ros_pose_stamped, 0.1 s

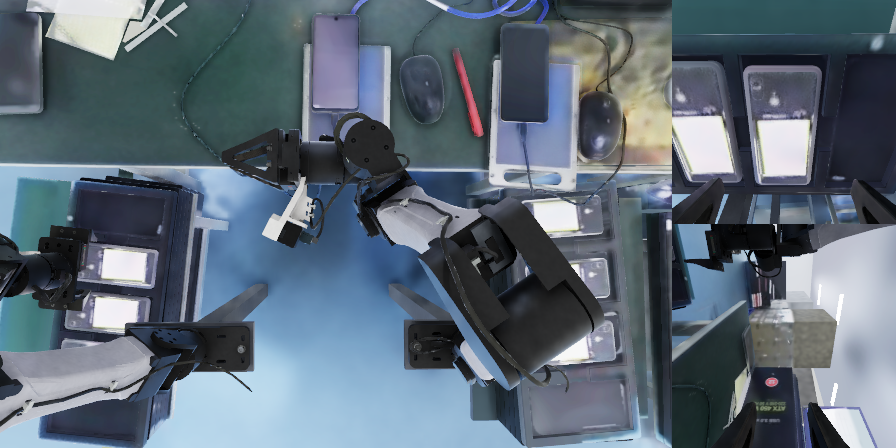R 281 124 143, 2 100 0, 1 0 100, 39. L 131 444 -76, 2 1 -100, 99 -11 1, 92. Camera 177 1 705, 3 -2 -100, -1 -100 2
right_pose: {position: {x: 0.2814, y: 0.1237, z: 0.1432}, orientation: {x: 0.013, y: 0.709, z: 0.705, w: 0.004}}
right_gripper: {position: 0.0390}
left_pose: {position: {x: 0.1311, y: 0.4437, z: -0.0764}, orientation: {x: 0.746, y: 0.666, z: 0.010, w: 0.001}}
left_gripper: {position: 0.0917}

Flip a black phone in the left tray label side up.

right_pose: {position: {x: 0.2814, y: 0.1237, z: 0.1434}, orientation: {x: 0.013, y: 0.709, z: 0.706, w: 0.004}}
right_gripper: {position: 0.0403}
left_pose: {position: {x: 0.1293, y: 0.4398, z: -0.0703}, orientation: {x: 0.746, y: 0.665, z: -0.003, w: 0.003}}
left_gripper: {position: 0.0919}
